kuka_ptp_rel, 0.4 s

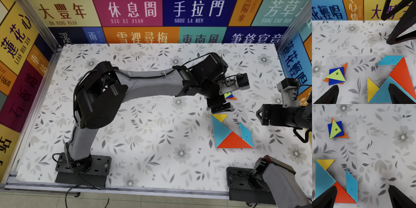R joints -24 51 39 -53 -15 -22, 206 -345 122, 47 9 -88, 5 -100 -8, 83. L joints -58 122 92 -13 21 18, 255 -207 124, 7 -77 -64, -100 -8 -1, 82. Camera -92 1 726, 45 8 -89, 9 -99 -4

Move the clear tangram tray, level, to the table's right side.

R: PTP_REL {A1 -0.06, A2 0.30, A3 -0.06, A4 0.10, A5 0.02, A6 -0.14}
R: GRIP(83.3)
L: PTP_REL {A1 0.09, A2 0.10, A3 0.20, A4 -0.03, A5 0.16, A6 0.06}
L: GRIP(82.5)
